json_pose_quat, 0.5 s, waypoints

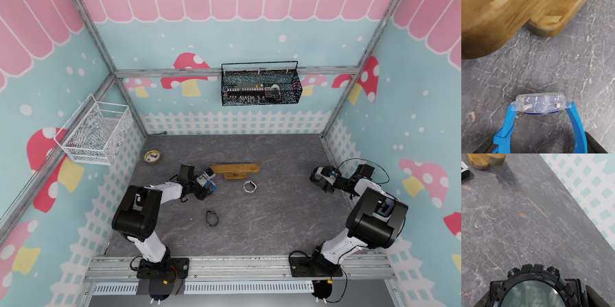R 360 -373 122, 65 62 -44, 76 -48 45, 70. L 353 153 19, 40 -50 -77, -77 -63 1, 65. Camera -112 34 888, 62 0 -78, -1 -100 0
{"right": {"position": [0.360, -0.373, 0.122], "rotation": [0.066, -0.678, -0.508, -0.527], "gripper": 0.070}, "left": {"position": [0.353, 0.153, 0.019], "rotation": [0.150, 0.851, -0.401, 0.305], "gripper": 0.065}}

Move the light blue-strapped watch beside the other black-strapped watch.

{"right": {"gripper": 0.060}, "left": {"position": [0.333, 0.132, 0.052], "rotation": [0.148, 0.853, -0.396, 0.306], "gripper": 0.055}}
